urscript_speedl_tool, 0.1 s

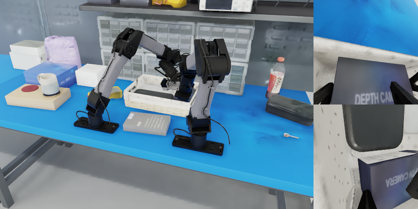R 120 572 1086, -8 89 45, 37 -39 84, 0. L 151 564 1192, 63 63 -45, -31 -32 -89, 88. Camera 635, 0 48 88, 100 0 0

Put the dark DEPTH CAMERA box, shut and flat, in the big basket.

speedl(in_tool([0.000, 0.000, 0.000, 0.00, 0.00, 0.00]), a=5) # right
rq_move(255) # right
speedl(in_tool([0.001, 0.008, 0.005, 0.00, 0.00, 0.00]), a=5) # left
rq_move(10) # left
